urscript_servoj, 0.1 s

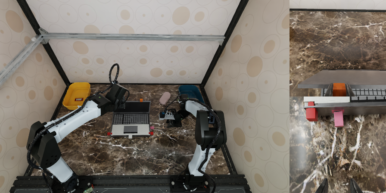R joints 0 106 69 -53 -27 -90, 325 -225 57, -1 47 -88, 100 0 -1, 32. L joints -38 97 84 -38 -27 -29, 397 89 219, 72 1 -69, 2 -100 0, 16. Camera -129 -50 875, 65 -2 -76, -1 -100 2
servoj([0.0078, 1.8553, 1.2058, -0.9220, -0.4771, -1.5711]) # right
rq_move(168) # right
servoj([-0.6719, 1.6911, 1.4576, -0.6600, -0.4751, -0.5120]) # left
rq_move(211) # left

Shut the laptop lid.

rq_move(167) # right
servoj([-0.7907, 1.5553, 1.2505, -0.7172, -0.5009, -0.6429]) # left
rq_move(220) # left
